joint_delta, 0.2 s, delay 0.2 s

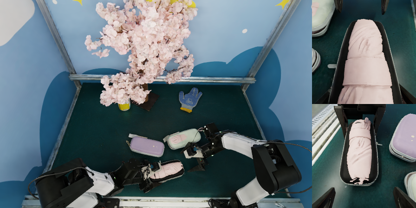R joints 22 92 42 -38 -54 -90, 191 -103 57, -22 77 -59, 96 29 2, 90. L joints -54 81 6 41 14 11, 137 42 20, 26 -80 -55, -95 -31 0, 82. Camera -113 63 885, 62 -2 -79, 0 -100 2

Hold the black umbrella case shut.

R476512490469460453501 L500500500500502500490
